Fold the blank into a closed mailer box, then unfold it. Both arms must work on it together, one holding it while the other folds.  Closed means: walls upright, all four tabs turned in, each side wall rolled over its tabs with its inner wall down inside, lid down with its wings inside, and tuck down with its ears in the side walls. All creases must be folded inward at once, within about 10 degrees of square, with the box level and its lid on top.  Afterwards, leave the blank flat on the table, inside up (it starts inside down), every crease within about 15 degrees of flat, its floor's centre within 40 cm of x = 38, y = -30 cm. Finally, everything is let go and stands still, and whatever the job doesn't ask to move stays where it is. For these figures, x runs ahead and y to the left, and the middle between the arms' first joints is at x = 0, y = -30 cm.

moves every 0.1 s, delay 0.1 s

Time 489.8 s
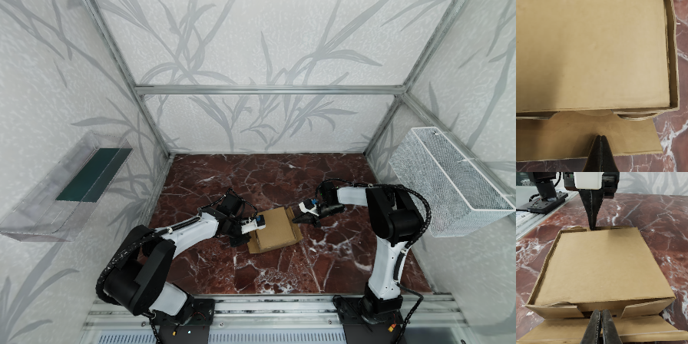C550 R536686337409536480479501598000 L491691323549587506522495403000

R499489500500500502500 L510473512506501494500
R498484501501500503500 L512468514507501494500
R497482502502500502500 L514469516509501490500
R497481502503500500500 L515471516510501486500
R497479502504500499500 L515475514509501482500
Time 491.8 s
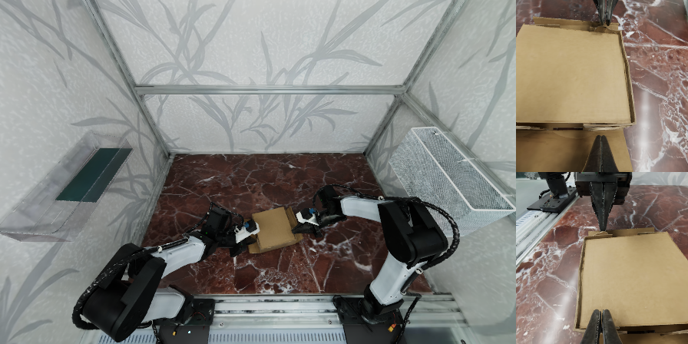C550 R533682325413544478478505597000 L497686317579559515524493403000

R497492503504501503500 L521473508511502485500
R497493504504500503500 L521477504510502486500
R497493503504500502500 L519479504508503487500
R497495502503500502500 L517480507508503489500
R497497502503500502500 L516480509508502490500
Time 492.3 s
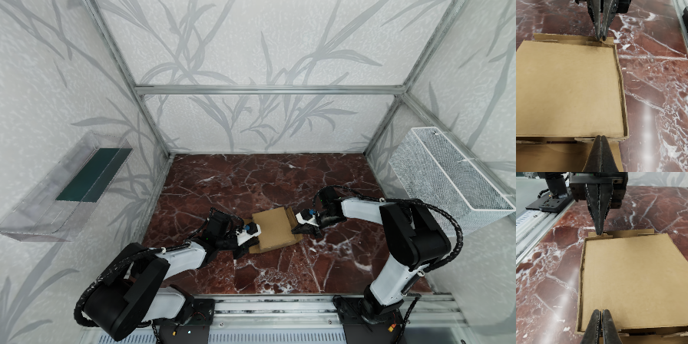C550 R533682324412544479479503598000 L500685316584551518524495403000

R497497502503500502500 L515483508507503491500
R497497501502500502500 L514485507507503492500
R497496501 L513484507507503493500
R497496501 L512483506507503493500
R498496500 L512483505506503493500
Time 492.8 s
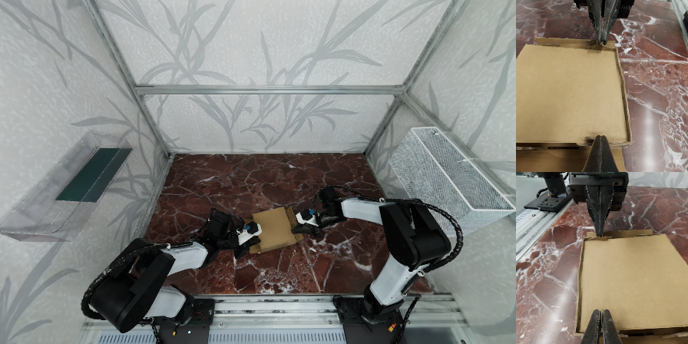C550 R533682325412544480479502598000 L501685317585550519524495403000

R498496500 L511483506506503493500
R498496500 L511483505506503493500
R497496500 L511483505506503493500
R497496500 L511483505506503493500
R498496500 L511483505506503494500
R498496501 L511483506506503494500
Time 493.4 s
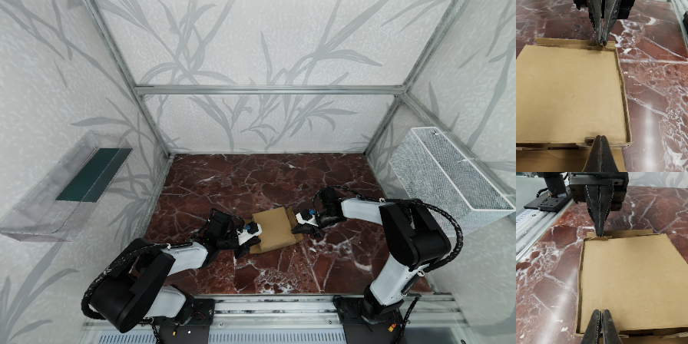C550 R533682325412544480479502598000 L501685317585549519524495403000

R498496501 L511483506506503493500
R498496501 L511483506506503493500
R498496501 L511483505506503494500
R498496501 L511483505506503494500
R498496500 L511483506506503494500
R498496500 L511483505506503494500
R498496500 L511483505506503494500
R499496500 L511483506506503494500
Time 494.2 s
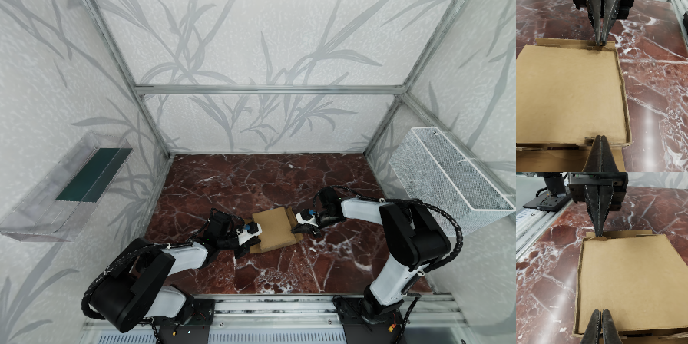C550 R533682325412544480479501598000 L501685317585549519524495403000

R499496499 L511483506506503494500
R499496499 L511483505506503494500
R499496499 L511483505506503494500
R499496500 L511483506506503494500
R499496500 L511483506506503494500
R499496500 L511483506506503494500
R499496500 L511483506506503494500
R499496500 L511483506506503493500
R499496500 L511483506506503494500
R499496500 L509485506506502494500
R499496500 L508486506505502495500
R499497500 L507487506505501496500
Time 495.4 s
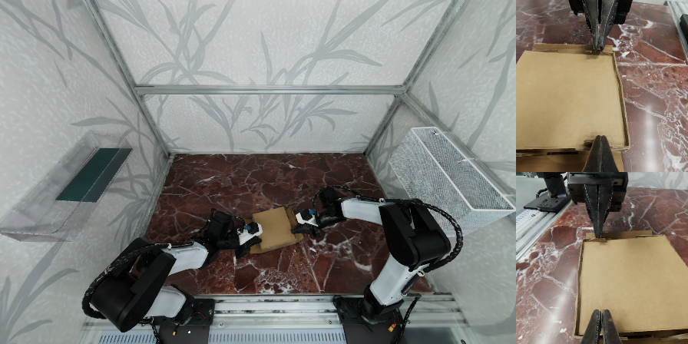C550 R533682325412543480479501598000 L502684317586547519523496403000

R499498500 L506489505504501496500
L506489506504501496500
L506489506504501496500
L506489506504501496500
L506489506504501496500
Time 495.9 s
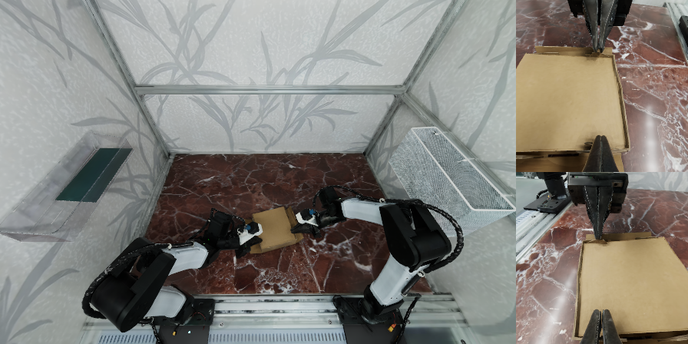C550 R532681325412543480479501598000 L503684317586547519523497403000

L504489505504501498500
L502489504503502500500
L501488503503502501500
L500486504503502502500
L499487503504502503500
L498489503503502503500
L501491505503502502500
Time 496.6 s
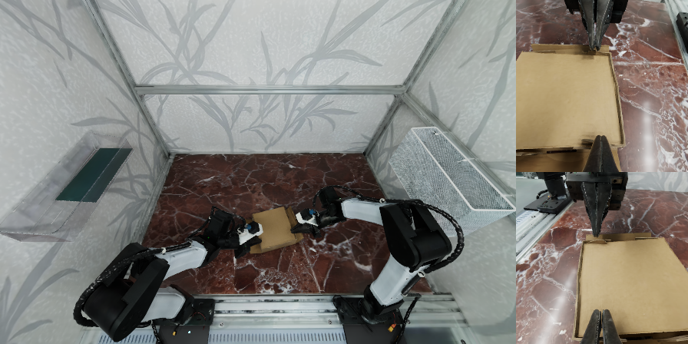C550 R532681325412543481479501598000 L502683316585550516521496402000

L504492507504501501500
L507492510505501500500
L508492511505500499500
L509493512505500499500
L510493512505500499500
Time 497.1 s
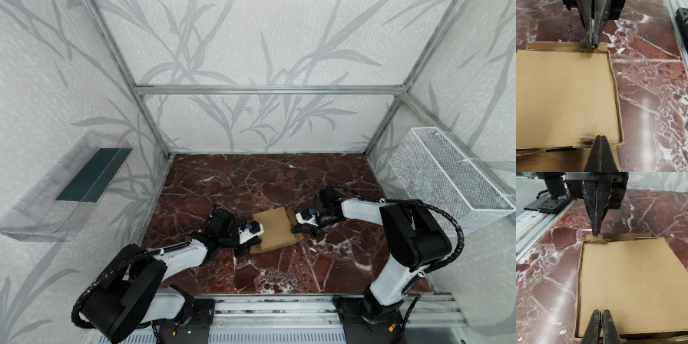C550 R532681325412543481479501598000 L502683316584552515520495402000

L509493512505499499500
L508493512506499498500
L507494512506499498500
L506495512505499497500
L505494511505499498500
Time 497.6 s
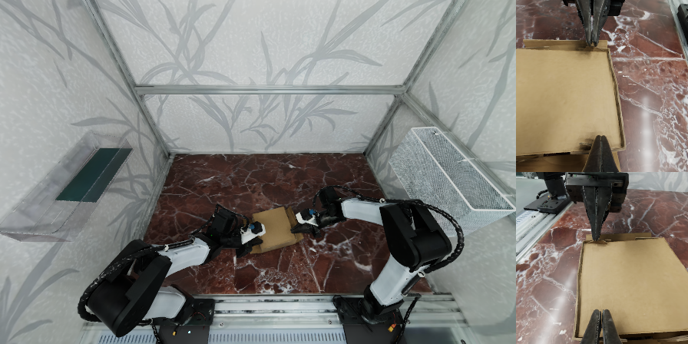C550 R532681325412543480479501598000 L503684316583553514519496402000

L505494510504499498500
L504494508504499498500
L504493508504499498500
L504493508504499498500
L504494508504499498500
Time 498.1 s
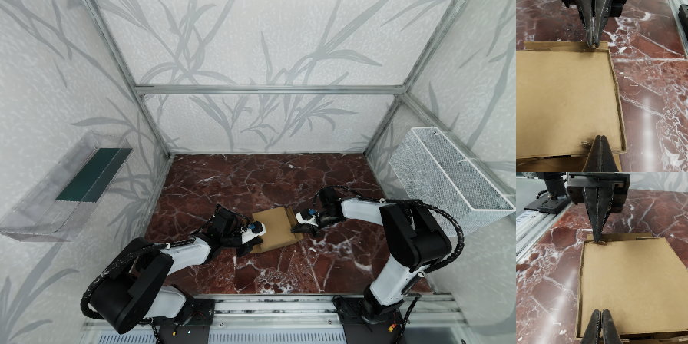C550 R532681325412543481479501598000 L504684317584553514519496402000

L504494508504499498500
L504494508504499498500
L504494508504499498500
L503494508503499498500
L503494507503499499500
L503494506503499499500
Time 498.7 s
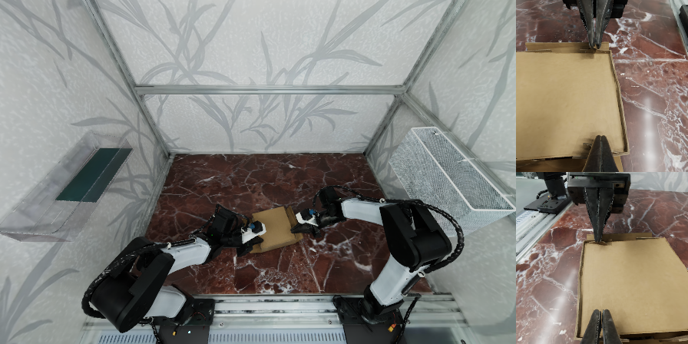C550 R532681325412543480479501598000 L504684317584552515519497402000

L503494506503499499500
L503494506503499499500
L503494506503499499500
L503494506503499499500
L503494506
L502494505
L502494504
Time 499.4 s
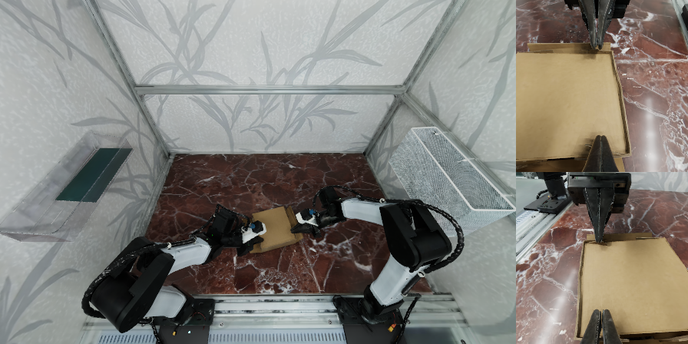C550 R532681325412543480479501598000 L504684318584553516520498402000

L502495503
L502495503
L502495503
L502496502
L502495502
L501496502
L501497502
L501501502
L501506502
L500509501
L498510499499501500500
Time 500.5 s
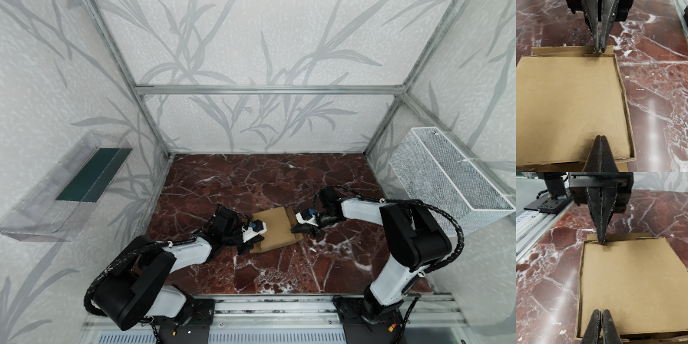C550 R532681325412543480479501598000 L505684319584552517521499402000

L496509497498500501500
L494511495497500502500
L494511493497501502500
L492511493497501502500
L491511492497501502500
L490511492497501502500
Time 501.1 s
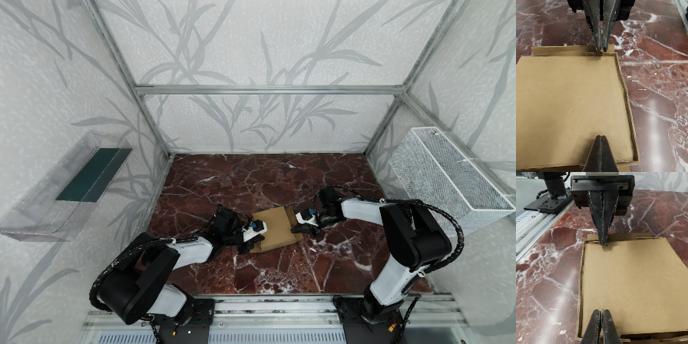C550 R532681325412543480479501598000 L505685320584551518521500402000

L489511491496501502500
L489511490496501502500
L490511489496501502500
L491511488496502502500
L492511488496502502500
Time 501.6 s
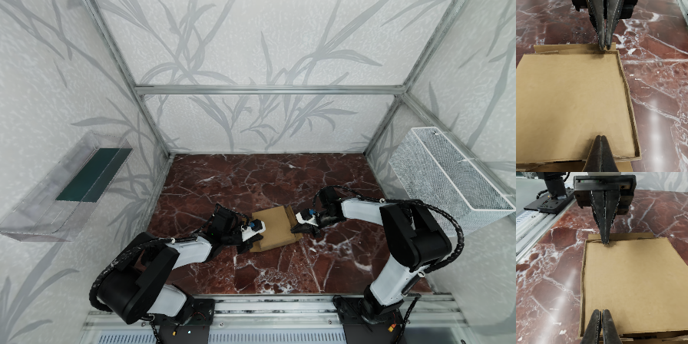C550 R532681325412543480479501598000 L504685320584551519521501402000

L492511488496501502500
L492511488496501502500
L492511488495501502500
L492511489495501502500
L492511488495501502500
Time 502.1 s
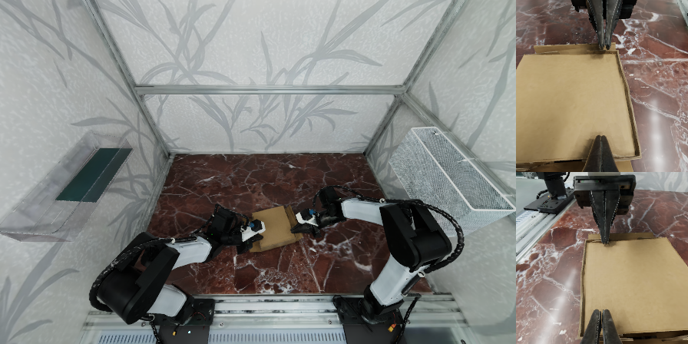C550 R532681325412543480479501598000 L504685320584551519521501402000

L492511488495501502500
L492511488495501502500
L492511489495501502500
L493511488495501502500
L494511489495501502500
L494511489496501503500
L494511489496501503500
L494511489496501503500
L494511489495501503500
L494511490495501503500
L494511490495501503500
L494511490495501503500
L494511490495501503500
L494511490495501503500
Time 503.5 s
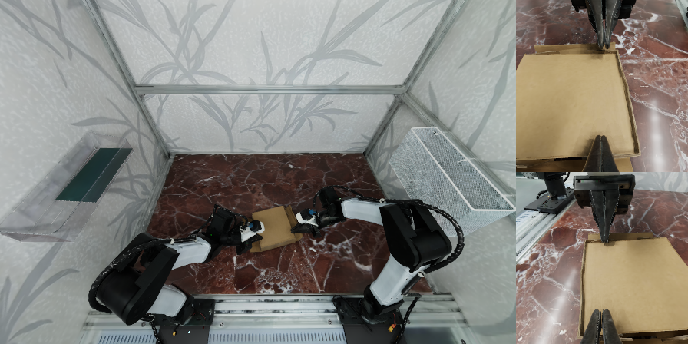C550 R532681325412543480479501598000 L503685320584550519521501402000

L495511490495501503500
L495511490495501502500
L496510491495501502500
L496510491495500502500
L497510491495500503500
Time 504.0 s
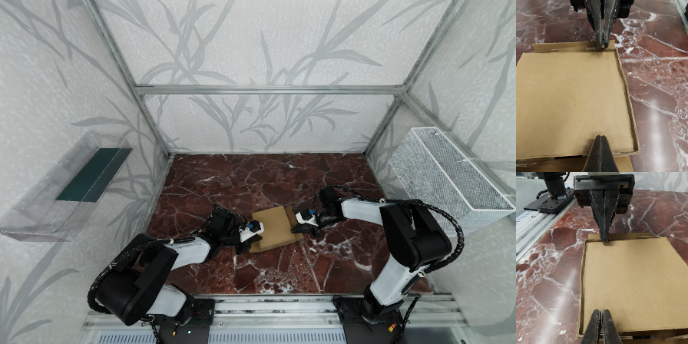C550 R532681325412543480479501598000 L503685320585550518520501402000

L497510491495500503500
L497510492495500503500
L496510493495500503500
R500503500500500501500 L496510494495500502500
R500506500500500502500 L497510495496500502500
R499508500500500503500 L497509495496500502500
